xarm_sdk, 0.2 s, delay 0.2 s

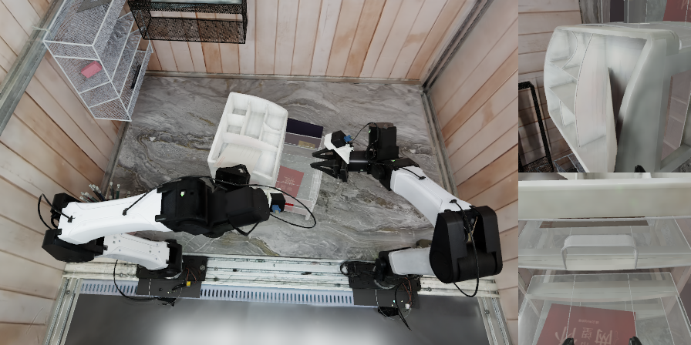R 279 -97 174, 18 93 -33, 98 -19 -1, 31. L 161 100 297, 81 -19 -55, -54 12 -84, 32. Camera -166 42 934, 47 2 -88, 4 -100 0
right.set_servo_cartesian([279.4, -97.0, 173.6, -177.5, -70.8, 76.6])
right.set_gripper_position(285)
left.set_servo_cartesian([160.9, 100.4, 296.5, -123.4, -0.3, -103.0])
left.set_gripper_position(294)

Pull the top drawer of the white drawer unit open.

right.set_servo_cartesian([279.4, -96.9, 173.8, -177.6, -70.9, 76.8])
right.set_gripper_position(279)
left.set_servo_cartesian([138.2, 114.3, 313.9, -122.7, 1.1, -100.7])
left.set_gripper_position(300)
